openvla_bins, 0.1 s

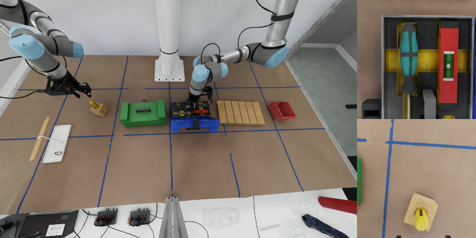R -554 -135 697, -5 41 91, -99 9 -9, 59. L 92 -87 837, -5 46 88, 6 89 -46, 13. Camera 807, 5 -42 -91

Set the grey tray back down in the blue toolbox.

128 128 128 128 128 128 168 128 128 129 128 128 128 1
